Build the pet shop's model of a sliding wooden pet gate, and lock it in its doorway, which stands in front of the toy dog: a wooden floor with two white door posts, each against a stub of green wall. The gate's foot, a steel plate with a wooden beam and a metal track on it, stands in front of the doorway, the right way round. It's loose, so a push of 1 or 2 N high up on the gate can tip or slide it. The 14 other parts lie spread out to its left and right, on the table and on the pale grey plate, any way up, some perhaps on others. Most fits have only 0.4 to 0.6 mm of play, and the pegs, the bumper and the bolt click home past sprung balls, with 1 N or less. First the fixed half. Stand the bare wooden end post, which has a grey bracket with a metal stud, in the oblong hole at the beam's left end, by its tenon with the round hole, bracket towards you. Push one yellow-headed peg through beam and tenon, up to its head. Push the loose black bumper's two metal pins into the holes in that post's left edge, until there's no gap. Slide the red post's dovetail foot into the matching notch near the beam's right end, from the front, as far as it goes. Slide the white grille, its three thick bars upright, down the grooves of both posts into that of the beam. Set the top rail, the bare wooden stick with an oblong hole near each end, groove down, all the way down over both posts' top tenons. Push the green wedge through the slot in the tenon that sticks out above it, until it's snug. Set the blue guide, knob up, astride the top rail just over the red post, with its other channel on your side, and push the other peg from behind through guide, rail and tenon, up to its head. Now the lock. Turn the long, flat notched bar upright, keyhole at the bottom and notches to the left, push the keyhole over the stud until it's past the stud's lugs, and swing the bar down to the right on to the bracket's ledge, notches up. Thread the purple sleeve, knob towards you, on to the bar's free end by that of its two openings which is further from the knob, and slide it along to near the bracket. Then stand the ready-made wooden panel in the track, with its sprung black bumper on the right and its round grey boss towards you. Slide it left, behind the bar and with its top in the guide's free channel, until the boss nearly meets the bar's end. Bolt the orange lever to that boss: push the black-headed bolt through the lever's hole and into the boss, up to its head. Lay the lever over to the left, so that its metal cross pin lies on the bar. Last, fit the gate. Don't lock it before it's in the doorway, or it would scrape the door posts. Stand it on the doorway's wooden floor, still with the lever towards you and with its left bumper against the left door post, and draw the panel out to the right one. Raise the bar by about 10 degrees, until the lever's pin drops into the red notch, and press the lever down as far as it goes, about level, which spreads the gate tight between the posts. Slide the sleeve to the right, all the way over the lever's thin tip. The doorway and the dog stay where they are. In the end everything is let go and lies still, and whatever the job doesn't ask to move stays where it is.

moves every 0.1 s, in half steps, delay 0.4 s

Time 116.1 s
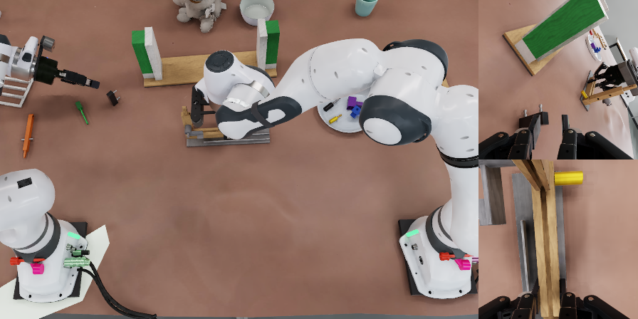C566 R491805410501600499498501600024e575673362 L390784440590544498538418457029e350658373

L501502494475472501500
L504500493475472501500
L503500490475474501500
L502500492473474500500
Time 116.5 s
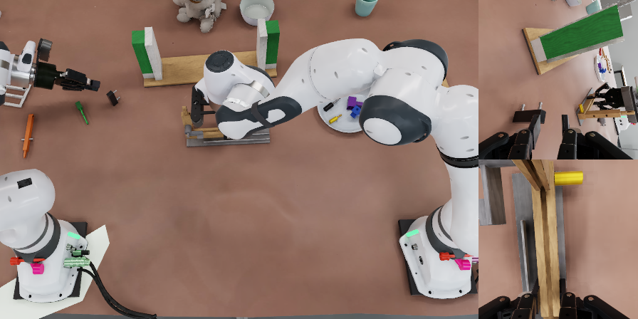C566 R491805410501600499498501600024e575673362 L390784439590544507544412482029e351655370

L502500492474472498500
L502500492474472498500
L502500492474474498500
L502500492474474498500
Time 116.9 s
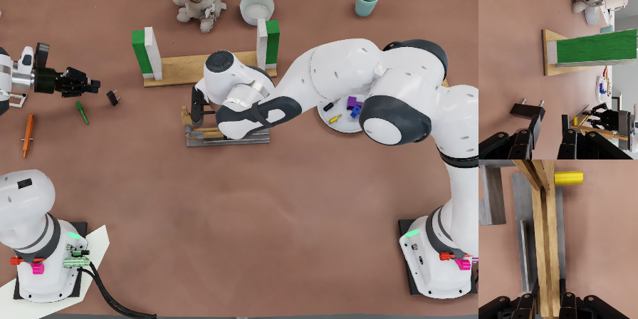C566 R491805410501600499498501600024e575673362 L390784439588545517545411508029e353653366

L502500492475472496500
L501502489475472496500
L502500492475474496500
L501500494475474496500
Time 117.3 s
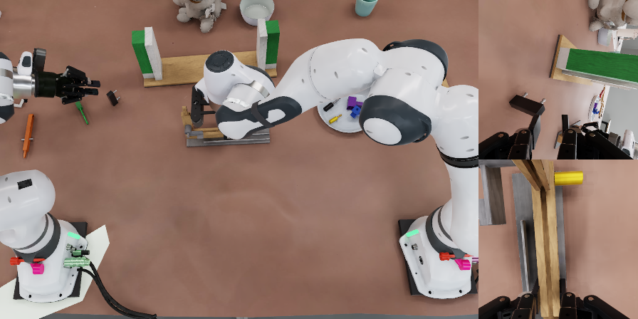C566 R491805410501600499498501600024e575673362 L390784438585547525538414533029e355650362

L502500492475472496500
L503502490475472496500
L503500490475474496500
L502500492476474495500
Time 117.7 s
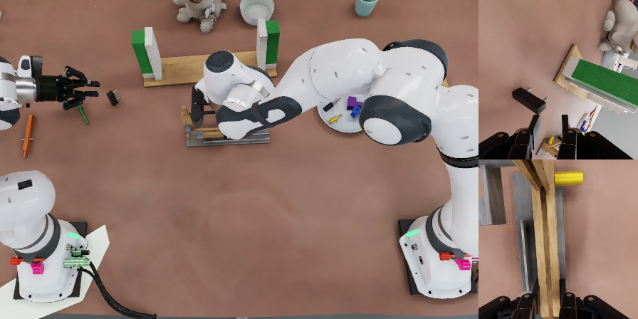C566 R491805410501600499498501600024e575673362 L390784437581549533526421555029e357648359

L502500492476472495500
L503502490476472495500
L503500490476472495500
L500500491476472495500
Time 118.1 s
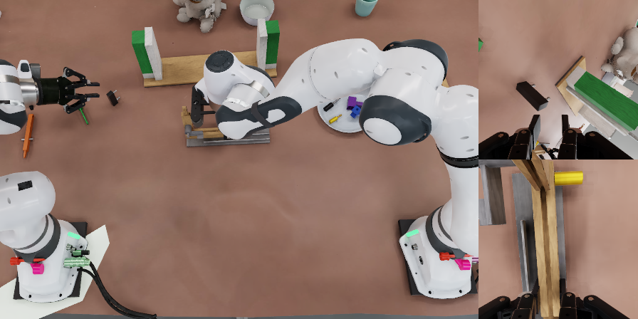C566 R491805410501600499498501600024e575673362 L390784436575553539510432572029e360645354

L501502489475472492500
L503502490477472493500
L500504491477472493500
L500506491476472495500
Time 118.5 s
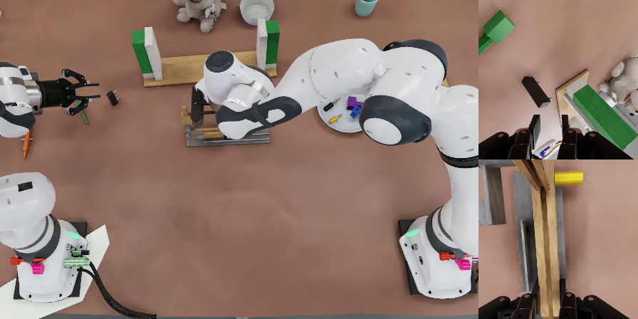C566 R491805410501600499498501600024e575673362 L390784435569556545490446583029e362643351

L503508490477472493500
L502512492477472493500
L501514489478472491500
L500516491477472493500
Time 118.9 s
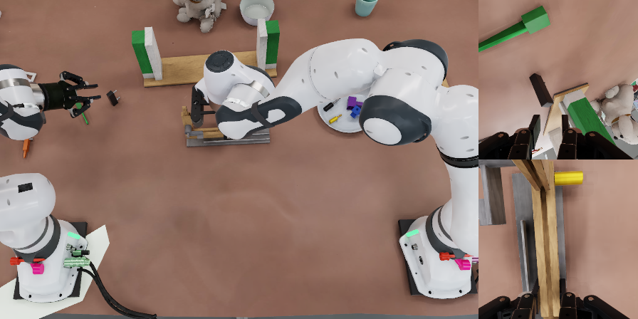C566 R491805410501600499498501600024e575673362 L390784434563560549469462587029e364642347

L501520489479470494500
L502520492480474495500
L502518492483478494500
L498516495485482495500
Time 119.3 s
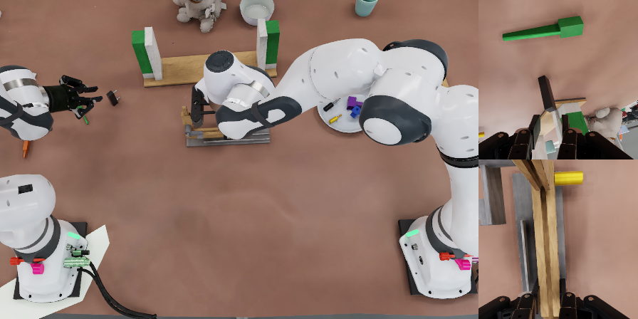C566 R491805410501600499498501600024e575673362 L390786434558563552451477584029e366642347

L498516495487482495500
L501518494485480495500
L501518494485480495500
L500510496492490498500
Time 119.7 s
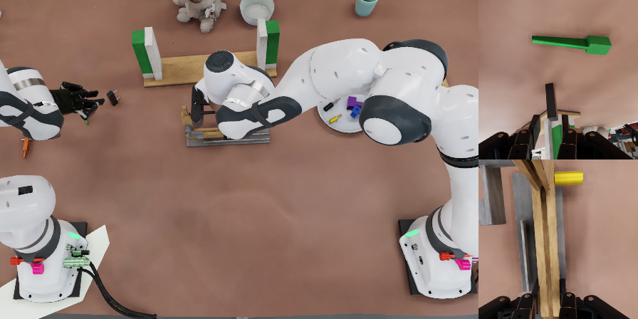C566 R491805410501600499498501600024e575673362 L390790432551567553434492574029e367642348

L499504497
L498502495
L498502495
L498502495
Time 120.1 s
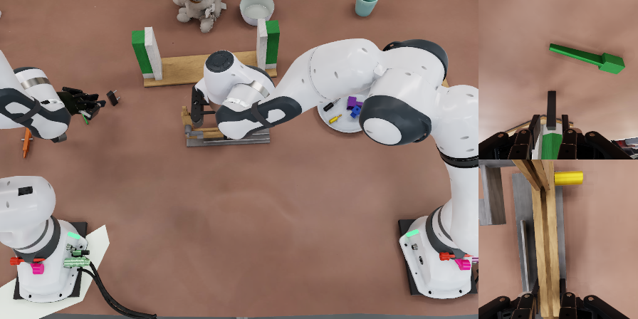C566 R491805410501600499498501600024e575673362 L390792432547570553425500566029e368643349

L498502495
L497502496
hold
hold
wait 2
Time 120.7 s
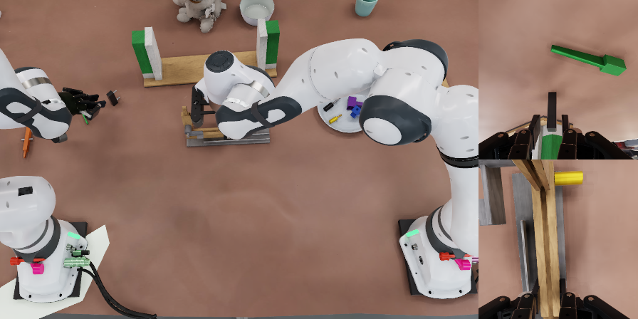C566 R491805410501600499498501600024e575673362 L390793432547570553425500566030e368643349

L511514510
L519524516497500501500
L520530522
L512524520
L509516513
L509516509
